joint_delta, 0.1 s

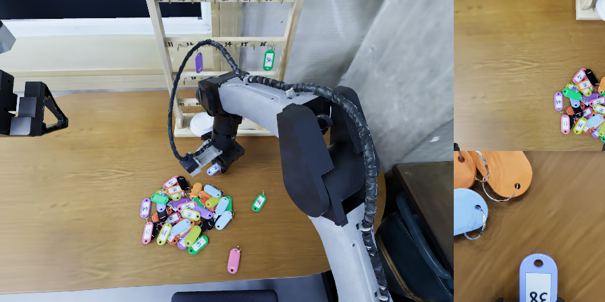R joints 29 136 110 -68 -9 -99, 372 11 14, -13 11 -98, 79 61 -4, 33. L joints 13 76 98 -85 6 12, 269 273 310, 46 0 -89, 0 -100 0, 93. Camera 55 3 548, 56 -2 -83, -2 -100 1

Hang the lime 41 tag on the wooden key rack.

R501414396624501502501 L500500500500500500501
